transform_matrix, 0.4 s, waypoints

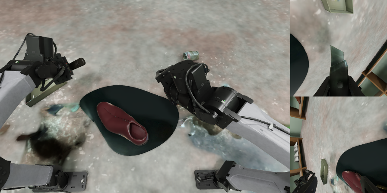R 310 -83 267, 75 30 -59, -40 -50 -77, 73. L 420 309 197, 65 2 -76, 70 36 61, 28. Camera -4 1 724, 48 -3 -88, -1 -100 2
right matrix: 0.525 -0.401 0.751 0.310 -0.811 -0.503 0.298 -0.083 0.258 -0.766 -0.589 0.267; gripper: 0.073
left matrix: -0.286 0.704 0.650 0.420 0.932 0.363 0.016 0.309 -0.225 0.610 -0.760 0.197; gripper: 0.028

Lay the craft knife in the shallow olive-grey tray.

right matrix: 0.614 -0.354 0.705 0.316 -0.679 -0.693 0.242 -0.136 0.403 -0.627 -0.666 0.274; gripper: 0.083
left matrix: -0.389 0.803 0.451 0.424 0.889 0.456 -0.044 0.364 -0.241 0.384 -0.891 0.170; gripper: 0.000
